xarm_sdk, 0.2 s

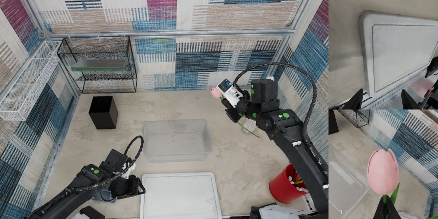R 364 -193 318, 76 38 -53, 60 -73 33, 4. L 116 148 77, -2 -53 -85, 1 -85 53, 53. Camera -117 30 872, 63 0 -77, -2 -100 -2
right.set_servo_cartesian([364.4, -192.7, 318.3, 148.4, -51.5, 65.0])
right.set_gripper_position(33)
left.set_servo_cartesian([116.3, 147.5, 77.5, 148.0, 1.0, -0.2])
left.set_gripper_position(496)

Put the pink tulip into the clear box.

right.set_servo_cartesian([356.7, -161.9, 307.4, 149.6, -46.0, 71.3])
right.set_gripper_position(0)
left.set_servo_cartesian([116.3, 147.6, 77.2, 148.0, 1.1, -0.1])
left.set_gripper_position(497)
